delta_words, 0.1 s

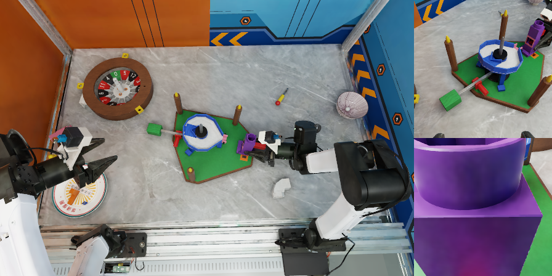R 145 789 268, -94 27 19, 20 2 98, 33. L -243 566 185, 70 45 56, 63 -2 -77, 54. Camera 837, 0 93 36, 100 0 0

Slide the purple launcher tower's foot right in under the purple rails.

R right 1 up 1 away 6 tipaway 1 cw 1 open 12 L right 0
